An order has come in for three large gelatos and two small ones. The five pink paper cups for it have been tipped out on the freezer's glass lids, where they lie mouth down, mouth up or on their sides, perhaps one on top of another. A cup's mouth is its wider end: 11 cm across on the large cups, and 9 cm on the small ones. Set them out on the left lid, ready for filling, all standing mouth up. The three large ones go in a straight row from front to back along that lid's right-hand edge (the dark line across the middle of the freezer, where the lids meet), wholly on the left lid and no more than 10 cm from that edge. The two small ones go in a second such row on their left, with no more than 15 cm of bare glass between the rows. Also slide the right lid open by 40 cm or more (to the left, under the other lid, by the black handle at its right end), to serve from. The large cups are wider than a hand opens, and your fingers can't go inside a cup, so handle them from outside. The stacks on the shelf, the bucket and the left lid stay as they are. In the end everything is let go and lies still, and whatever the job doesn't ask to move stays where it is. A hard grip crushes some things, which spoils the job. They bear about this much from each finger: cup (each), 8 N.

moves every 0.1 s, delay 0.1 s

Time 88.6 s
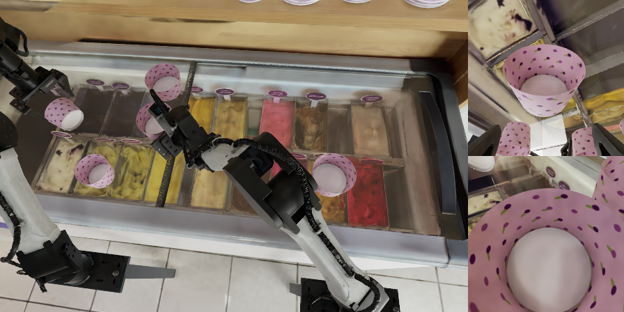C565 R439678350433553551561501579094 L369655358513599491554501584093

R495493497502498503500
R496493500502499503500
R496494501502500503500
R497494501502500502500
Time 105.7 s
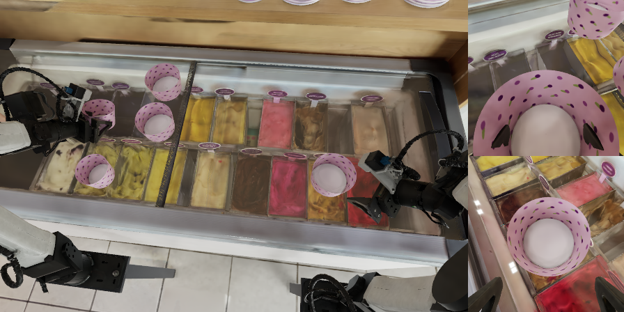C565 R568664303443571541559502580094 L393671356541563566586497449075

L524494505523528488500
L523491506523527487500
L521489507523527486500
L516487506519520489500
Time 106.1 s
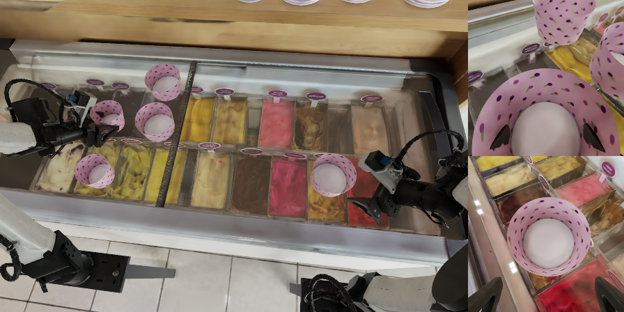C565 R568664303443571541559502580094 L399673357562549561572495431075

L514490503517518490500
L512493499514516490500
L510496499511513491500
L508500496508510491500
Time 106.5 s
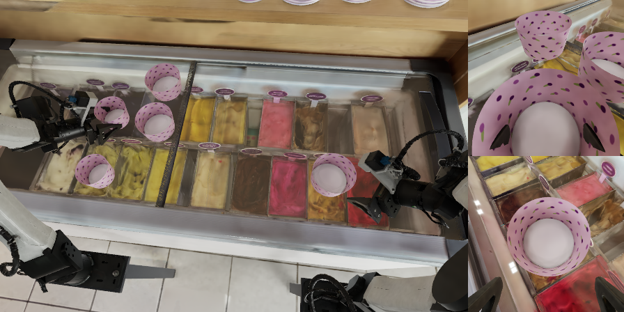C565 R568664303443571541559502580094 L401672359572539557562500421075

L507501495506507492500
L505502496505506493500
L504502497505505494500
L503500498505504495500
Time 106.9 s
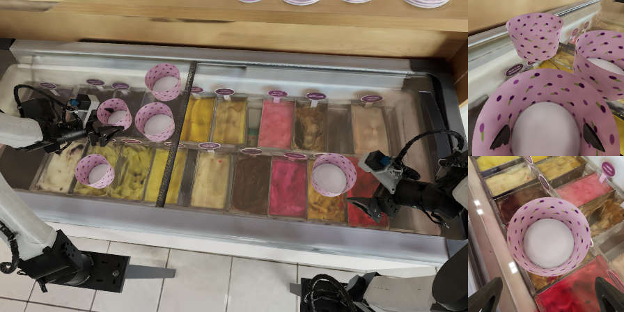C565 R568664303443571541559502580094 L403674359575537554559499419075

L502499497505503495500
L502498497504503495500
L502498498504503495500
L502498498504503495500
L502498498504503495500
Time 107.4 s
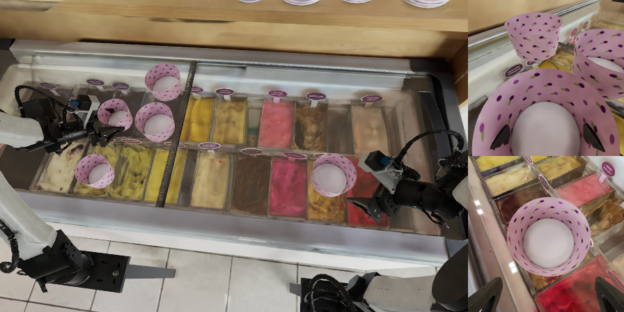C565 R568664303443571541559502580094 L403674358576536554558499419075

L501497498504502496500
L501497500504502497500
L501497500503501498500
hold
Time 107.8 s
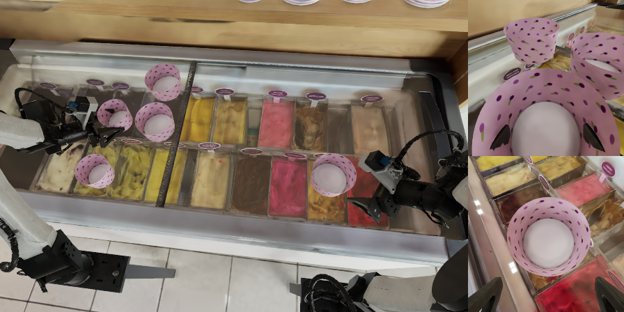C565 R568664303443571541559502580094 L403674358578532554557499418075

hold
hold
L500502498
L501502498
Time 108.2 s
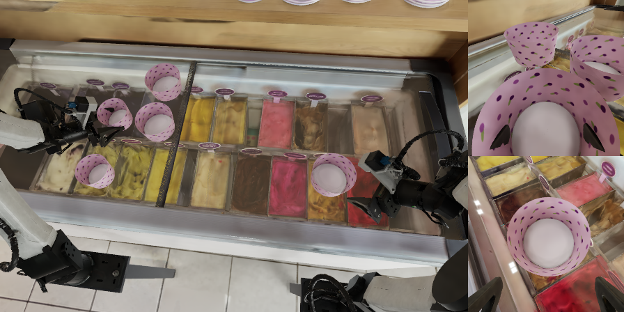C565 R568664303443571541559502580094 L403673359579530554556501417075

L501502498
L501502498498500500519
L501502498498500500519
L500501499499500500510
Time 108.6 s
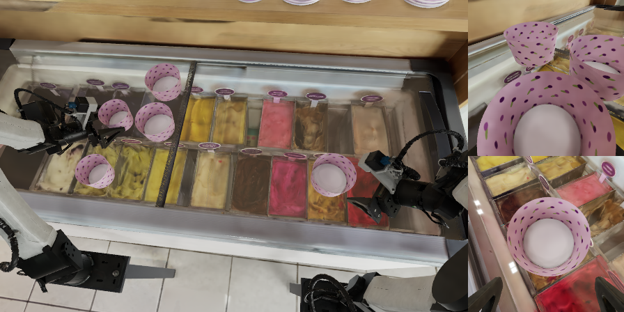C565 R568664303443571541559502580094 L403674358579530554556501417093

hold
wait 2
L497500497
L493498495
L485492490
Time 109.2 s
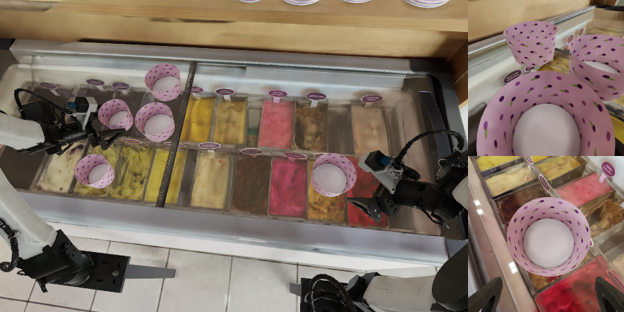C565 R568664303443571541559502580094 L403674358579531554556500417093

L478485486
L475468483
L475450482504501501500
L485434480505501501500
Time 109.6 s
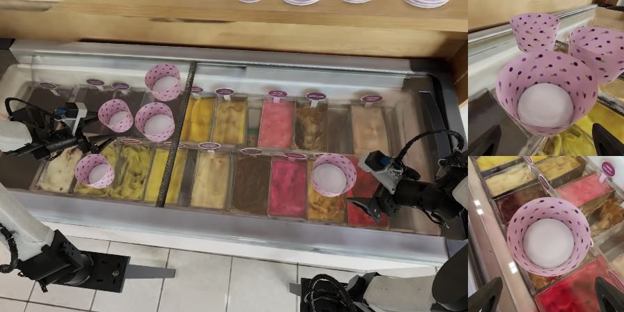C565 R568664303443571541559502580094 L394672352577533555559496419093

L493427479504501501500
L501438481503502500500
L504451486
L505469491
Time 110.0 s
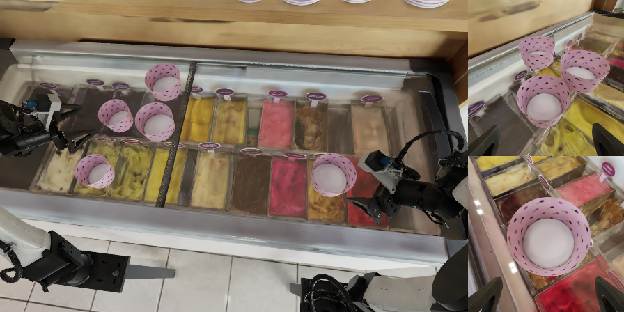C565 R568664303443571541559502580094 L391655347576532556559500419093

L504479495
L502482498
L500482500504500500500
L499482502504500501500
